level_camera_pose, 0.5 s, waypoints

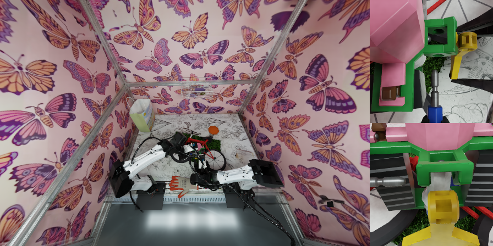R 90 766 282, -16 36 92, 99 0 17, 56. L 17 714 302, 56 82 10, 18 0 -98, 10. Camera 883, -1 77 64, 100 2 0
R522692320484536592599500517056 L504679326556582510518500402010

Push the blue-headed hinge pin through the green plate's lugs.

R523693320484537591598500517015 L504677325557582508516499401000
